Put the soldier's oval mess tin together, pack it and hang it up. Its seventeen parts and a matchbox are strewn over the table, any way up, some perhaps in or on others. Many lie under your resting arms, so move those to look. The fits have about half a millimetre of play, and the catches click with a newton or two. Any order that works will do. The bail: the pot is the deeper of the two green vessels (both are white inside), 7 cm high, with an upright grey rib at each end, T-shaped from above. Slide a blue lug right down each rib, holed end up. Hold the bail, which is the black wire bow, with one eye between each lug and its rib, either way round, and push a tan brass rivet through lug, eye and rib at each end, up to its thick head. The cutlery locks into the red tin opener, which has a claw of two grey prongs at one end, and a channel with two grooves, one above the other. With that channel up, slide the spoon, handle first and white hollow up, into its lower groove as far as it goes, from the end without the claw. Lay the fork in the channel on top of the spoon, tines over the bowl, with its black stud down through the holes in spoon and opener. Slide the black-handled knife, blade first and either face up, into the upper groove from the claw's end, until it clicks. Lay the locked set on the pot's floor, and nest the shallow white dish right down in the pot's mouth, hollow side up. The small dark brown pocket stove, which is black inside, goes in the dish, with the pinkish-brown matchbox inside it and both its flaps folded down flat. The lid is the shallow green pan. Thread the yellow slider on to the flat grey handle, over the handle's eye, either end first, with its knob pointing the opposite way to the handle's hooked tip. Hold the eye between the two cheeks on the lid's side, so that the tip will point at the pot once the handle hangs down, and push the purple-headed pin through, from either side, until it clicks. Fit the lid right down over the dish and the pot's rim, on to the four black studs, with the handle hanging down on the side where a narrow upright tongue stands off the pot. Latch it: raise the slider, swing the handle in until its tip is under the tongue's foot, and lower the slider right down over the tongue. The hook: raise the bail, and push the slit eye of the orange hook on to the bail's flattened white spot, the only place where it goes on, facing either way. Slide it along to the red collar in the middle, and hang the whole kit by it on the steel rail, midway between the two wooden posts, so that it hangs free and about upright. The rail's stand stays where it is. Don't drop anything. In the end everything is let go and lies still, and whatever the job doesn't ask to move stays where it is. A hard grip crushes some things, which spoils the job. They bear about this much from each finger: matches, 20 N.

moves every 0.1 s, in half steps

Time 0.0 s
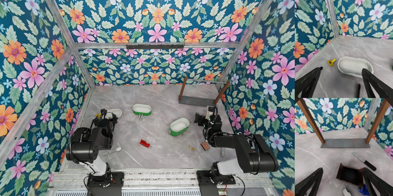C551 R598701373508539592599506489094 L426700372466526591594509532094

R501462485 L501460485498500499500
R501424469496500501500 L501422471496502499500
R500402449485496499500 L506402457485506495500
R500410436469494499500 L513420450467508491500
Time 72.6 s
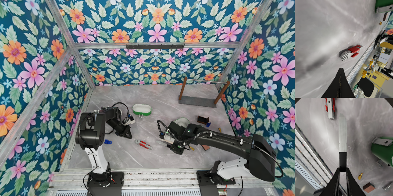C551 R539705315483598505544502590016 L474714335561574471566432468000

R441506501513504513490 L516508496495498489500
R442514505514504515490 L514504497493496489500
R440526500513500513490 L514502497493496489500
R448530498511500512490 L513500495493496489500
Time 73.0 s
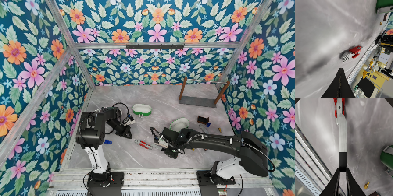C551 R531711311483598506542502591016 L474716335562573471566432468000

R464512506511502512490 L513500495493496489500
R468506514511504514490 L511500495494498491500
R469504517511504514490 L507500496497498495500
R471510517511502510490 L503498497
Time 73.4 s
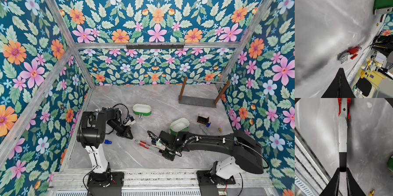C551 R528715310481598507542502591016 L476716335565570470564429471000

R475510514510502508490
R477502516511502510490
R477498518511502510490
R480498519511502510490
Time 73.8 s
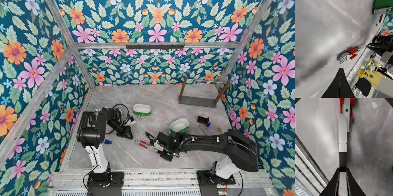C551 R526718310481598507541502591016 L476716335565570470563428471000

R480500519508502508490
R482502519508502508490
R487500515508502506490
R493496512507502504490
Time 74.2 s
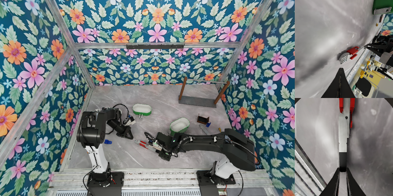C551 R523719312478597508541502591016 L476716335565570470563428471000

R498494511507502503490
R500494510506502501490
R500494510506502501490
R500494510506502501490
R500494510
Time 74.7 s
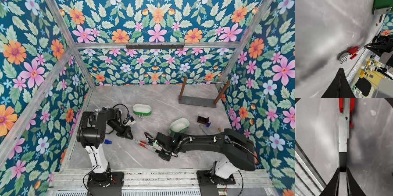C551 R523719312478597509542501591016 L476716335565570470563428471000

R500494508
R499494506
R499494504
R499494502
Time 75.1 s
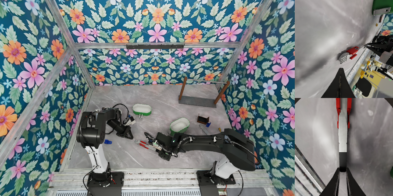C551 R523719313479597511542499591016 L476715335565570470563428471000

R498494500
R496494501
R496494501
R498496500
R498496500
R498496500
R498496500
R498496500
hold
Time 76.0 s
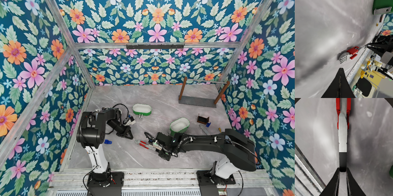C551 R523719313478597511542499591016 L476716335565570470564429471000

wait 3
L502510500
L504518499
L504518501
L505520503
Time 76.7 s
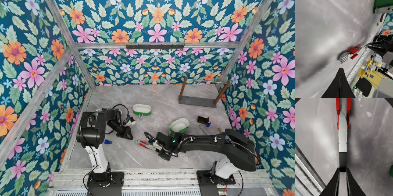C551 R523718313478597511542499591016 L476716334565570470564429471000

L507524504
L509528502
L507526503
L508526500
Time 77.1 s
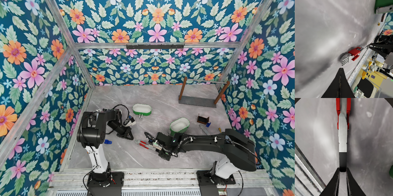C551 R523718313478597511542499591016 L476718334565571471563429469000

L512528497
L512526497
L510522500
L507518503
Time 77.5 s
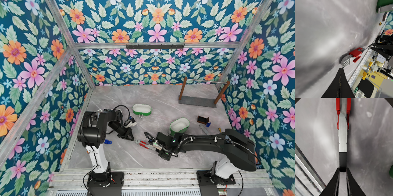C551 R523718313478597511542499591016 L477719334564571471564429469000

L504516501
L504514501
L504514499
L504512499
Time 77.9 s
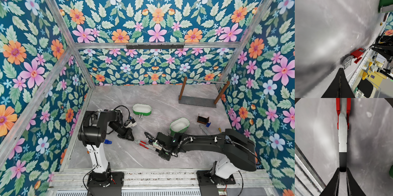C551 R523718313478597511542499591016 L477721334564571470564429470000

L504506501
L504500501
hold
hold
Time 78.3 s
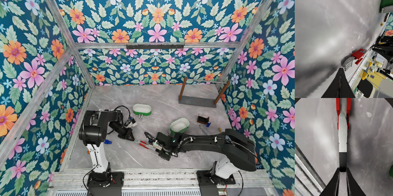C551 R523718313478597511542499591016 L478722334564571470564429470000

hold
hold
R498500500498502500490
R497498503498504499490
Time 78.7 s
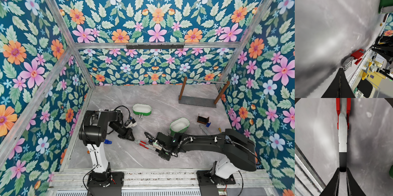C551 R523718313478597511542499591016 L478721334565570470564429471000

hold
hold
hold
hold
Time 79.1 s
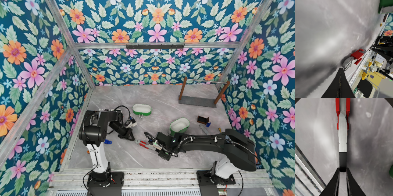C551 R523718313478597512543499590016 L478721334565570470564429471000

hold
hold
R503506497
R503508497
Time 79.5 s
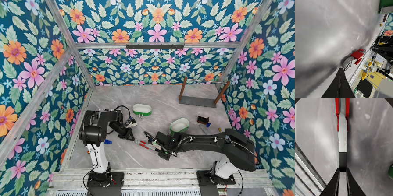C551 R522718313479597511544499590016 L478721334565570470564429471000

R502506500
hold
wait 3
R495500503
R491500506
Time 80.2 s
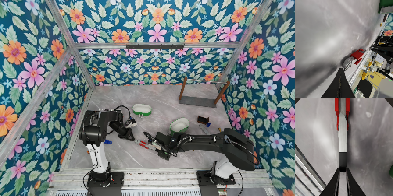C551 R522718313479597511544499590016 L478721334565570470564429471000

R488500509
R488498509
R491496506
R495496505
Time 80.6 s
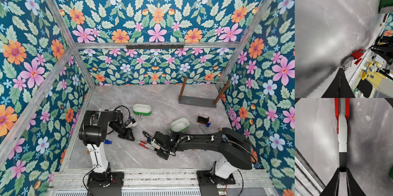C551 R521718314479597511544499590016 L478721334565570470564429471000

R497496503
R495496503
R495498505
R493498506
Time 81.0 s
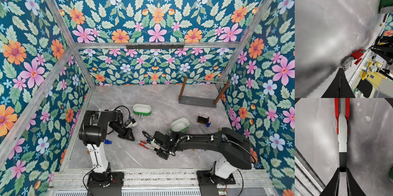C551 R521718314480597511544499590016 L478721334565570470564429471000

R493500506
R493502506
R491502506
R491502506
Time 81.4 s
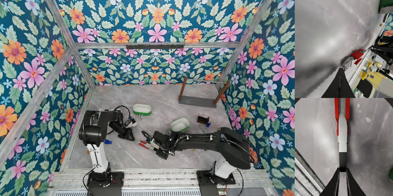C551 R520719314480597511544499590016 L478721334565570470564429471000

R491504506
R491504506
R491502506
R493502506
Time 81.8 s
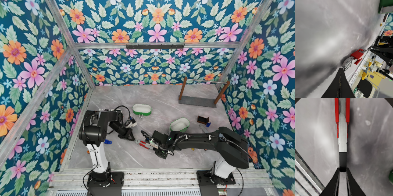C551 R519719315479597511544499590016 L478721334565570470564429471000

R493500506
R493498506
R495498505
R499498502
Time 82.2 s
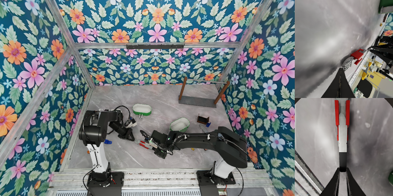C551 R518719315479597511544499590016 L478721334565570470564429471000

hold
hold
R494498501
R488498503
R482498502
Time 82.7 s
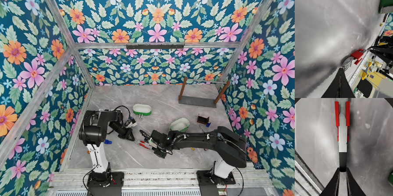C551 R517719316479597511544499590016 L478721334565570470564429471000

R481500505
R481500505500498502490
R482500504
R482498504
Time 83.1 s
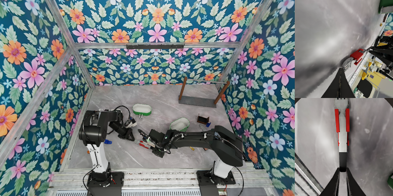C551 R514719317479597511544499590016 L478721334565570470564429471000

R481498505
R481500505
R477500505
R471502509
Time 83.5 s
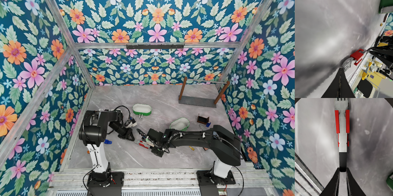C551 R514718317481598510544499590016 L478721334565570470564429471000

R470502511
R468502512503498505490
R470502511503498505490
R472500511
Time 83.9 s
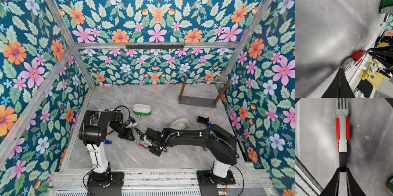C551 R511718318481598510544500590016 L478721334564571470564429470000

R474500510
R474500510
R476500510
R478500509
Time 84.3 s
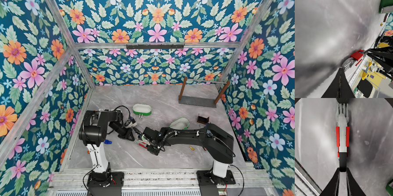C551 R508719320480597510543500590016 L478721334565570470564429471000

R479498507
R481498506
R483498506
R483498508
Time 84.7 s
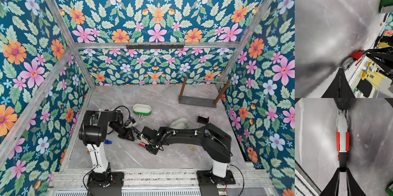C551 R506719320480597510543500590016 L478721334565570470564429471000

R484498510
R486498509
R489498507
R489500507
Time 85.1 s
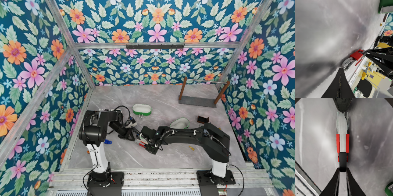C551 R505719321480598510543500590016 L478721334565570470564429471000

R489500507
R489500507
R489500507
R489500507
R489500507
R489500507
R489500505
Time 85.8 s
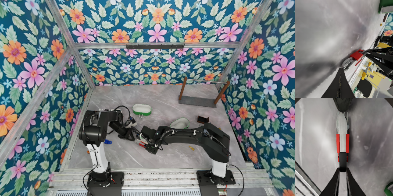C551 R505719321480598510543500590016 L478721334565570470564429471000

R489500505503502503515
R489500505501502504515
R489498505501502504513
R503498497
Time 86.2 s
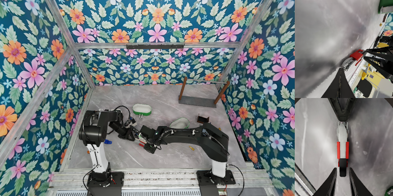C551 R502718322477597511543500590029 L478721334565570470564428471000

R515502492
R517502492497500495500
R515502492
R515502492
R513502493
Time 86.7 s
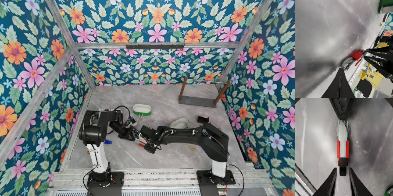C551 R503718322478597511543500590029 L478721334565570470564428471000

R509500496
R507500496
R505500497
R504500499
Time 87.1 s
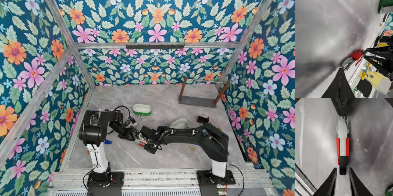C551 R504719322479597510543500590029 L478721334565570470564428471000

hold
R498494500
R498494500
R498494500
R498496500
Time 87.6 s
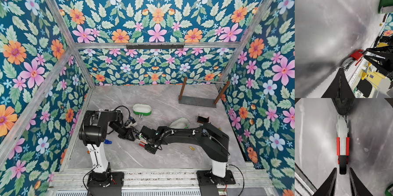C551 R504719321479597510543500590029 L478721334565570470564428471000

hold
hold
hold
R504474499 L483486508
R511448495 L469470516
